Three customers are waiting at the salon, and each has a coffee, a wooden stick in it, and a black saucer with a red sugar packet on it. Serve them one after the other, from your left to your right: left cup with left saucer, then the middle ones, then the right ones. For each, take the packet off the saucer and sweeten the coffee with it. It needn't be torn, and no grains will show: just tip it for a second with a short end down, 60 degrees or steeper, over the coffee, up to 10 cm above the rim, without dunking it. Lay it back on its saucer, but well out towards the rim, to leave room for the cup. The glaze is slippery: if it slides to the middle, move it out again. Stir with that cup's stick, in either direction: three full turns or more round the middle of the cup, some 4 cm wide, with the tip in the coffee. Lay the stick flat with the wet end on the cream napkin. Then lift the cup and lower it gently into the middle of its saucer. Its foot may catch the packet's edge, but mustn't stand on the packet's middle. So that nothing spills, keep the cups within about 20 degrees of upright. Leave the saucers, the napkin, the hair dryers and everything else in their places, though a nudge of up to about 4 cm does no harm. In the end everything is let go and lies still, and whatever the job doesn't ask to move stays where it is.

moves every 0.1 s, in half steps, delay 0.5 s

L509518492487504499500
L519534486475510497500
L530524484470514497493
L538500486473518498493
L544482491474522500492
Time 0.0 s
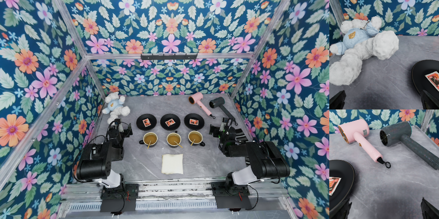C550 R597699376508541591599504490097 L431692374491527596600499509097

L549482491472524501500
L550490485466526502494
L554496481464528503500
L554494478463530504493
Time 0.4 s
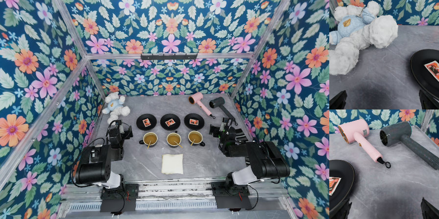C550 R597699376508541591599504490097 L432696372494537593600498507092

L558490476461530505495
L560484475460532508492
L560480472460532508495
L561478469460534511492
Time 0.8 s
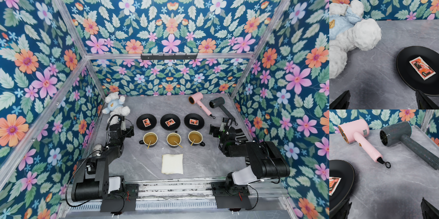C550 R597699376508541591599504490097 L439691372504547588600498496084

L561478466458534512494
L563482465455536514494
L561486462454536517500
L560486460453536520500
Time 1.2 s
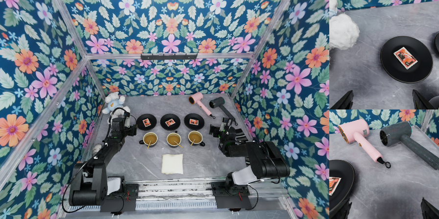C550 R597699376508541591599504490097 L448688371515561578598499482075

L557484460453536520500
L536492463466526517500
L533488470470524516500
L541482475471526518500
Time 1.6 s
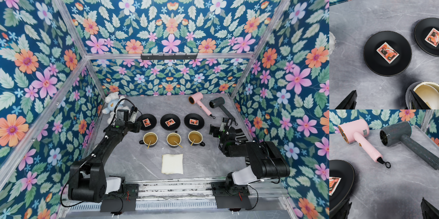C550 R597699376508541591599504490097 L458681370523574563594500466067

L550470493479526515500
L545472500485522514500
L517488489489512512500
L501496487491506508500
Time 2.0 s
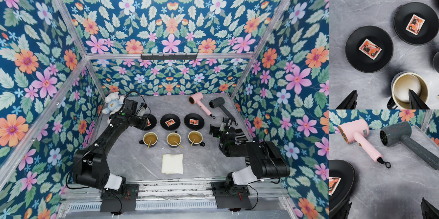C550 R597699376508541591599504490097 L468678368526585545587499451066

L494502487493504507500
L495498492496502505500
L498496497
L499494498
